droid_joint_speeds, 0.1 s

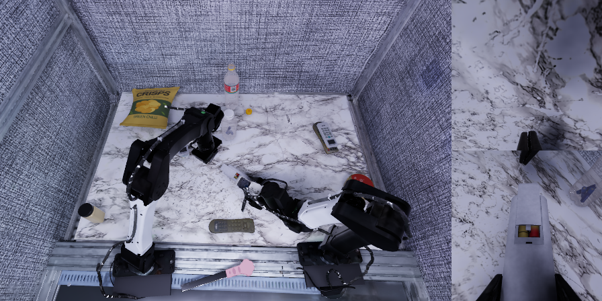R joints 52 89 14 44 15 -20, 245 -61 53, 72 50 -48, 69 -58 43, 44. L joints -31 126 103 -67 5 -80, 355 78 61, -5 -7 -100, 76 -65 1, 0. Camera -100 20 882, 51 0 -86, -5 -100 -3

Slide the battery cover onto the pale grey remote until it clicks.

[-0.33, 0.07, 0.01, 0.00, -0.68, 0.57, 0.78, 0.00, 0.00, 0.00, 0.00, 0.00, 0.00, 1.00]
